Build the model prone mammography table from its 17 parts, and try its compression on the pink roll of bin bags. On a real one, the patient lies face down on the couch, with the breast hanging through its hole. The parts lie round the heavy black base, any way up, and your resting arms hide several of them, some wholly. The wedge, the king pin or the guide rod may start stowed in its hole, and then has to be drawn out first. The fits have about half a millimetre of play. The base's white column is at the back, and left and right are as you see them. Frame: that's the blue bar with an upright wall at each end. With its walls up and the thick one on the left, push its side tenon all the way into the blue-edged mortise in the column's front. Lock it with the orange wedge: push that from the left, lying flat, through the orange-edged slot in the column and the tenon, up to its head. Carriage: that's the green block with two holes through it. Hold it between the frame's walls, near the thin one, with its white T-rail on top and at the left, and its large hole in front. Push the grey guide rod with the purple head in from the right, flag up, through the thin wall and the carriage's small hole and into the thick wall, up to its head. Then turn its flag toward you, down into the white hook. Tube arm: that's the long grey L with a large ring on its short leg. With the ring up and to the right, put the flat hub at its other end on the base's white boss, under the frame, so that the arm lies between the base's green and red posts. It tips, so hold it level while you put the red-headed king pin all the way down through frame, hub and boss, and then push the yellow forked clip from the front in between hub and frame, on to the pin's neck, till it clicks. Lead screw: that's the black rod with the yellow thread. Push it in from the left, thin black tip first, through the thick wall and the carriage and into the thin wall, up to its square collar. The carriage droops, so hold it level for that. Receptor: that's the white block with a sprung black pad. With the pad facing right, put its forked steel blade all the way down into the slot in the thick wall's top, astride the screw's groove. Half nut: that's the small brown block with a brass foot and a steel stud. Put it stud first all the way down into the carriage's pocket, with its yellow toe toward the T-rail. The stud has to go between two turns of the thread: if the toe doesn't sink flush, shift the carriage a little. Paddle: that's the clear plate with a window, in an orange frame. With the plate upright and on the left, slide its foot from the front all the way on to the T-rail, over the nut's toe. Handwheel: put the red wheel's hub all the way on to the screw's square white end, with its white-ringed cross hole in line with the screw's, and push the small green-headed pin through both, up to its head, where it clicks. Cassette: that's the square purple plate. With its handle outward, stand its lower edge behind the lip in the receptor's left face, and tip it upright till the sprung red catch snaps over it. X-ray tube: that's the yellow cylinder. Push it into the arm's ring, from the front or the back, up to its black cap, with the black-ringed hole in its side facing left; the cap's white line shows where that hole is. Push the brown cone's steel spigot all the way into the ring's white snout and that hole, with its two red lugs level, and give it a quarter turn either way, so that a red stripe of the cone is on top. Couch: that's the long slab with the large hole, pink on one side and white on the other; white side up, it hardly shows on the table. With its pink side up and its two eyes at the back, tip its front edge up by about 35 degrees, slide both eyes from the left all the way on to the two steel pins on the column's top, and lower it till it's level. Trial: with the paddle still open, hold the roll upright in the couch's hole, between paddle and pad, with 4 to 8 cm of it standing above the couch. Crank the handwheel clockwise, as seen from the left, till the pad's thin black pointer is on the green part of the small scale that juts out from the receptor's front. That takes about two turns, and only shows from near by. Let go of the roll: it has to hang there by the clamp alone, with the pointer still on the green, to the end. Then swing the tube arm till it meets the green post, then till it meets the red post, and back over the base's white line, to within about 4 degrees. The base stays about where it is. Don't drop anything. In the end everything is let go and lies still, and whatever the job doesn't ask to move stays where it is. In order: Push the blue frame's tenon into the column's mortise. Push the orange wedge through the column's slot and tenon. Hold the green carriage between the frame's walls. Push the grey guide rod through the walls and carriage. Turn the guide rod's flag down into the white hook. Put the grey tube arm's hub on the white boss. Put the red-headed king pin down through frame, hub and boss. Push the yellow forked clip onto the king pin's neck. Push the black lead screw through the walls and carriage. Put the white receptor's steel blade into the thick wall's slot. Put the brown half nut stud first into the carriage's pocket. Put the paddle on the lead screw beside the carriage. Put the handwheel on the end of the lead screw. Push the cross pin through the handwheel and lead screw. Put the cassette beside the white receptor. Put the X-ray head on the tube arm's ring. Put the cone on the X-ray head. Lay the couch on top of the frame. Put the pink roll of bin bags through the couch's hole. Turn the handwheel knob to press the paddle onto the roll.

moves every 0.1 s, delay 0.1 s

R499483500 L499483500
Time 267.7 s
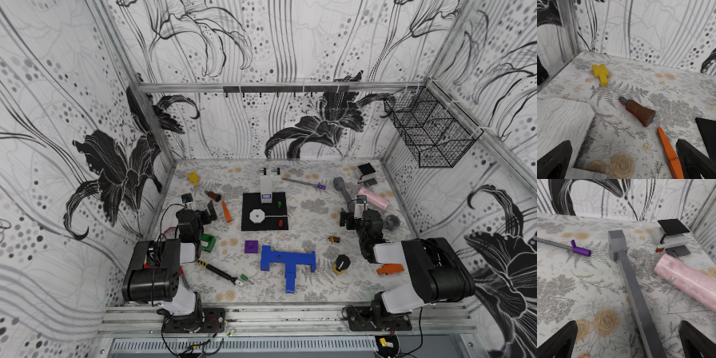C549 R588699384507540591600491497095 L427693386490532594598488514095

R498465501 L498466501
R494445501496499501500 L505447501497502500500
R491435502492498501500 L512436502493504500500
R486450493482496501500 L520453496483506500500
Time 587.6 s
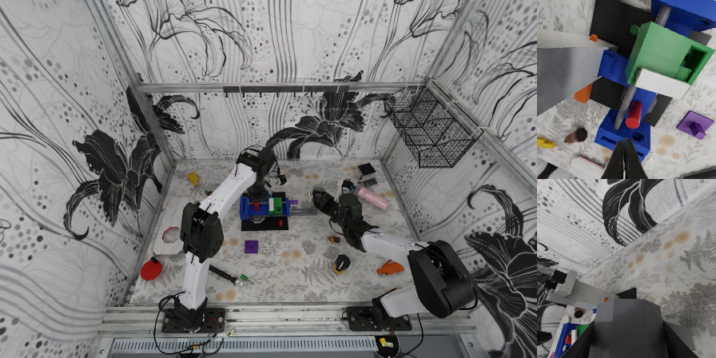C549 R549679389464533587571570502056 L487680386498598522534521408000

L500497494
L501497496
L501497497
L501497499
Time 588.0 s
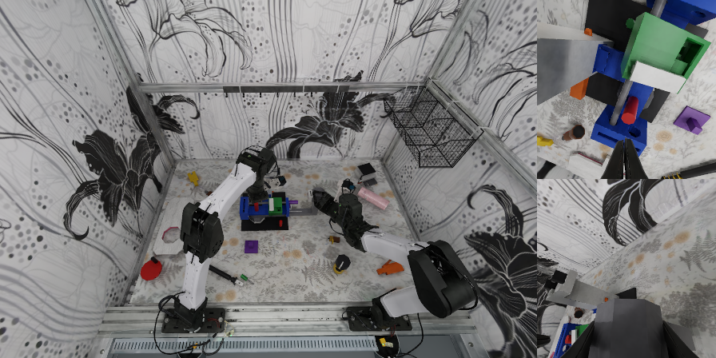C549 R549679389464533587571570502056 L486680384497598520534520408000

L501497499
L501497499
L501497500
L500497500
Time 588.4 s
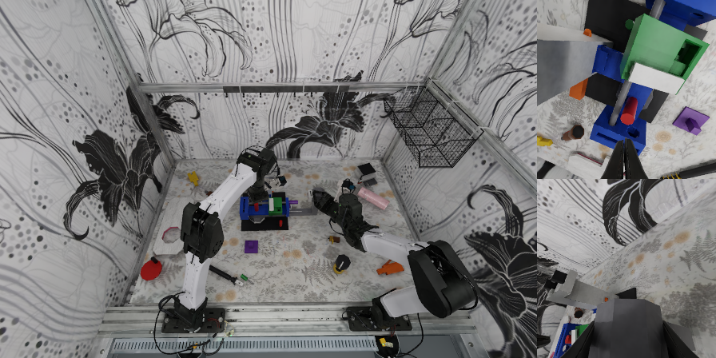C549 R549679389464533587571570502056 L487680384497598520534519408000

L499497500
L500497500
L500497500
L500497501
L500497500
R501502500 L490493510504494499500
R501503499 L481489519508487498500
R501503500 L473486525511481497500
R501503500 L467484530513477497500
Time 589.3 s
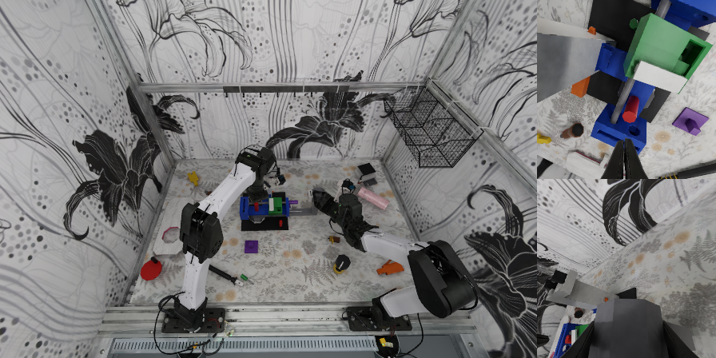C549 R549679389464533587571570502056 L485679385497598521540521411000

R501503500 L464486531514476497514
R501503499 L465489530513476497505
R501503500 L465493529513476497507
R501503500 L465495530513476496500
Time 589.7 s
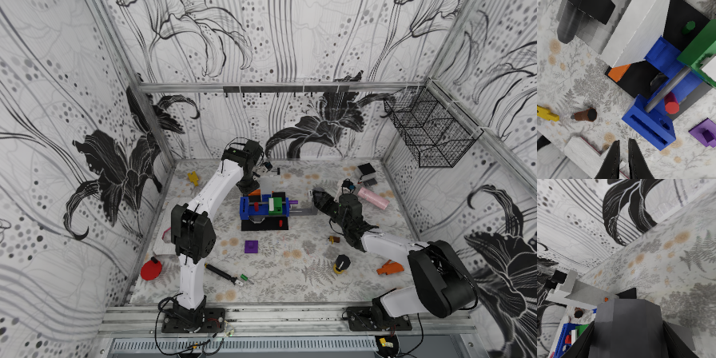C549 R549679389464533587571570502056 L475674393495595532560528425006

R501503499 L465499530513476496514
R501503499 L465500531513476495509
R501503499 L465503531513475495514
R500502499 L465505531513475494509
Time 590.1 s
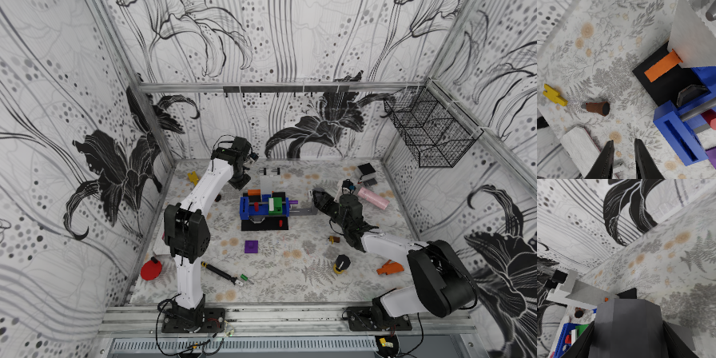C549 R549679389464533587571570503056 L465674400491591540577532444020

R500502500 L464508531514475494513
R500502500 L464510531514475494508
R500502500 L463513531514476493505
R500502500 L462513531514476493500
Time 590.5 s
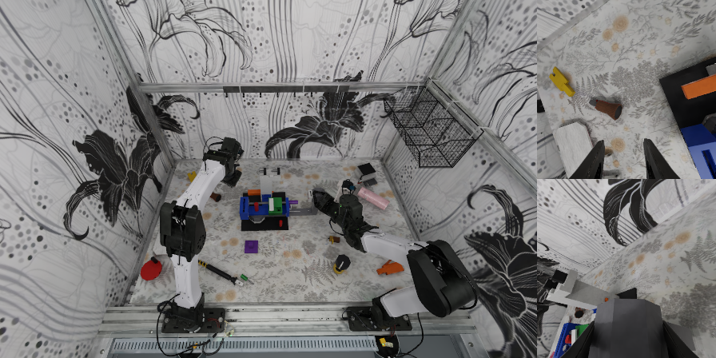C549 R549679389464533587571570503056 L455677407487588545589530467035

R500502500 L461518530514476492500
R500502500 L460521529514475492500
R500502500 L460525527514476492500
R500502500 L459527526514476492500
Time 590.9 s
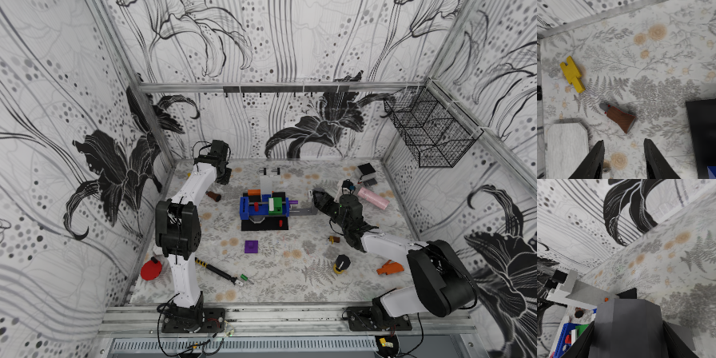C549 R549679389464533587571570503056 L445681412484585550596525489035

R501502500 L470521521510482495500
R500502500 L469522520510482495500
L467527520510481495500
L471530515507485496500
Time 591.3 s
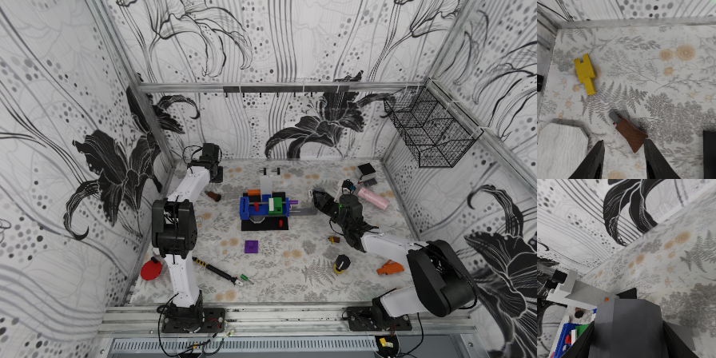C549 R549679389464533587571570503056 L435685417480580556598516512035

L465535514506483496500
L463536514508482495500
L469532512507485497500
L467535511506485497500
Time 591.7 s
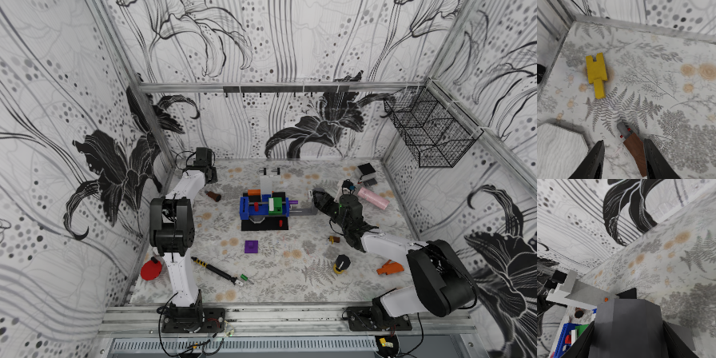C549 R549679389464533587571571503056 L428689420477578558596509526035

L468533512507486497500
L468533512507486497500
L472531508505488498500
L478529510503491499500
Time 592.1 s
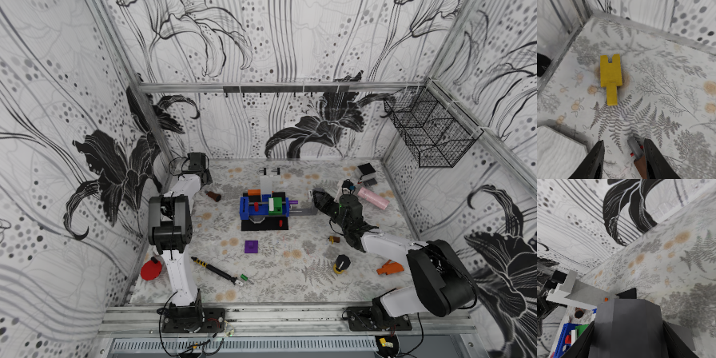C549 R549679389464533587571571503056 L420695422473576560592502539035

L484528511502494500500
L486528511501496501500
L486526510500496501500
L486521510501497502500
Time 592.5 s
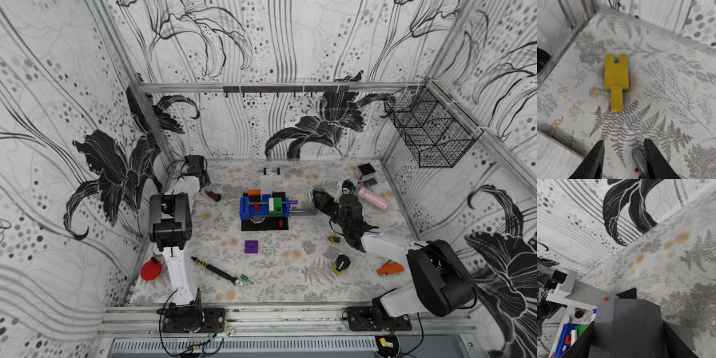C549 R549679389464533587571571503056 L417700423472575560590499544035

L486518511502497502500
L487517512502497502500
L487518512502497502500
L488517511501497502500
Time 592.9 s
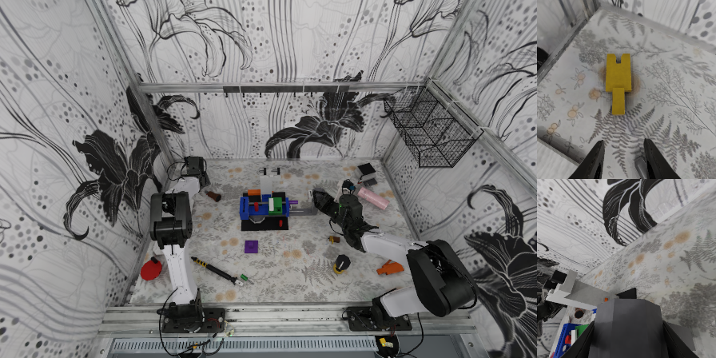C549 R549680389464533587571571503056 L415703425471575560589499545035

L489515508501497502500
L489513507
L489512506
L490512505
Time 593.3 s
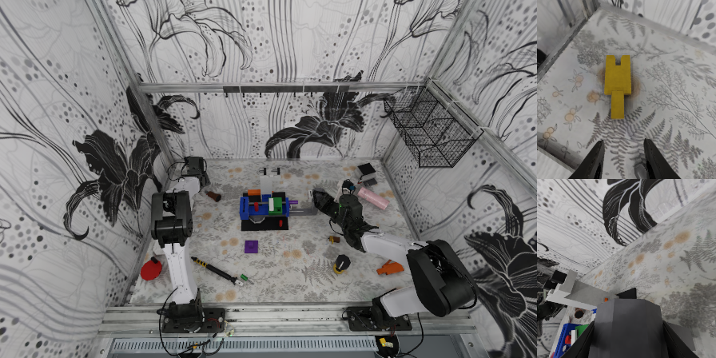C549 R549680389464533587571571503056 L415704426471575560589498545035

L490512505
L491511503
L494507502
L497501502
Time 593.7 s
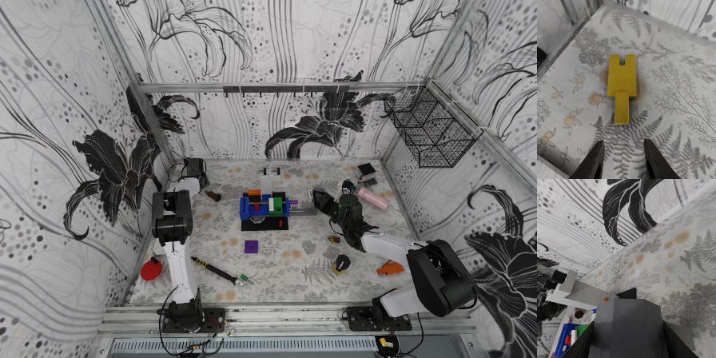C549 R549680389464533587571571503056 L412707427469574559588499547035

L499498502
L500498501
hold
hold
